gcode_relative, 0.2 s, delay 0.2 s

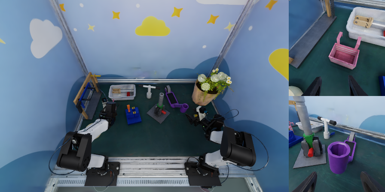R 331 -283 137, 80 58 -14, 59 -81 4, 70. L 362 328 114, 72 38 -57, 44 -90 -4, 46. Camera -142 54 870, 65 0 -76, 0 -100 0

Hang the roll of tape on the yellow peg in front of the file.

T2 G91 G1 X-26.4 Y11.4 Z-5.9 A-1.7 B2.9 C-1.1 S47.2
